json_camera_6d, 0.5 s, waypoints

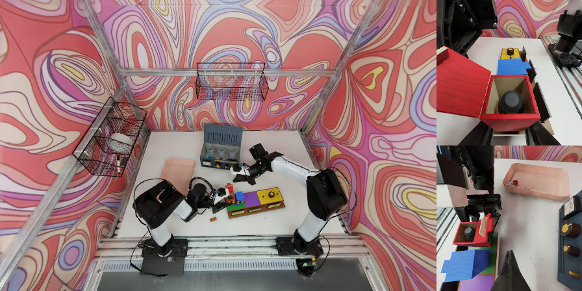R 87 179 839, -77 51 38, -18 -75 64, 0. L 56 276 834, 93 4 35, 20 76 -62, 37. Camera 886, 0 -64 -77
{"right": {"position": [0.087, 0.179, 0.839], "rotation": [-0.611, -0.420, -0.672, -0.184, -0.749, 0.636], "gripper": 0.000}, "left": {"position": [0.056, 0.276, 0.834], "rotation": [0.297, -0.645, -0.704, 0.196, 0.763, -0.616], "gripper": 0.037}}

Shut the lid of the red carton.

{"right": {"position": [0.058, 0.197, 0.844], "rotation": [-0.607, -0.402, -0.685, -0.211, -0.750, 0.627], "gripper": 0.000}, "left": {"position": [0.059, 0.281, 0.845], "rotation": [0.304, -0.655, -0.692, 0.218, 0.755, -0.619], "gripper": 0.021}}
